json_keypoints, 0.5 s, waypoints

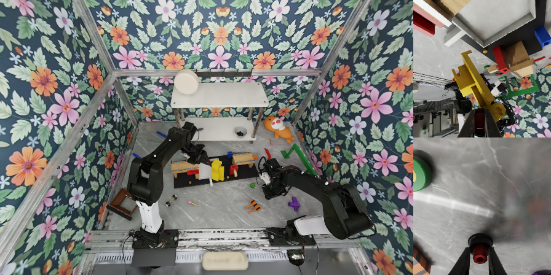R 191 -253 27, 0 0 -100, 27 -96 0, 22. L 310 70 170, -15 -66 -74, 88 -44 21, 13. Camera -125 84 908, 63 -1 -78, -2 -100 0
{"right": {"points": [191.9, -253.4, 146.7, 185.8, -233.1, 26.8, 197.0, -273.2, 26.6]}, "left": {"points": [328.3, 148.9, 258.5, 324.7, 62.9, 173.3, 295.6, 77.4, 166.4]}}

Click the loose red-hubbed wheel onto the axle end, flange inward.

{"right": {"points": [192.0, -253.3, 145.9, 188.2, -243.6, 25.9, 193.6, -262.9, 25.8]}, "left": {"points": [328.1, 149.0, 258.5, 318.9, 65.8, 171.9, 301.4, 74.5, 167.7]}}
